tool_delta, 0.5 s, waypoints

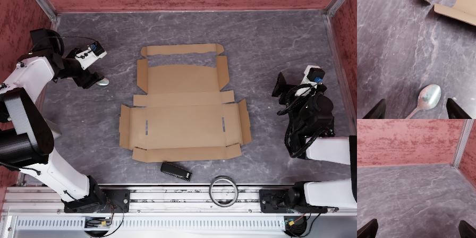R 366 667 357, 11 21 97, 99 0 -12, 94. L -305 711 419, 34 82 45, 57 20 -80, 73. Camera 786, -1 95 31, 100 2 0

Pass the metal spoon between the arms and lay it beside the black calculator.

R500500500 L481513515465473535499
